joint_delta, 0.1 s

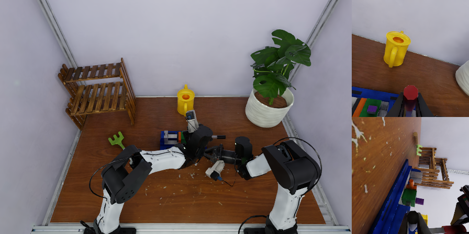R joints 15 110 32 54 -52 -113, 330 -73 70, 32 91 -26, 3 26 96, 12. L joints -51 115 74 19 -44 -35, 429 -38 164, 96 -8 -28, 1 -95 31, 16. Camera -108 43 882, 63 1 -78, 0 -100 -1

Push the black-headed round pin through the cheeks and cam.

R501495500503498496488 L503500492514515499497
